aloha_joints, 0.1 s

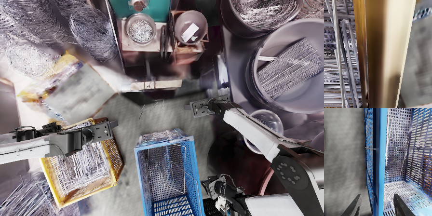R joints 171 117 69 -28 14 -9, -392 -204 -19, -18 28 -94, 6 96 27, 50. L joints 78 141 40 17 -2 -20, 48 570 -206, -1 11 -99, 99 13 0, 13. Camera 55 1 554, -2 -10 -99, -22 -97 10
[1.366, 2.465, 0.700, 0.294, -0.033, -0.343, 0.14, 2.978, 2.050, 1.203, -0.493, 0.252, -0.161, 0.52]

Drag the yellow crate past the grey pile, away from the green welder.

[1.454, 2.306, 0.648, 0.209, -0.039, -0.285, 0.00, 2.978, 2.050, 1.203, -0.493, 0.252, -0.161, 0.53]
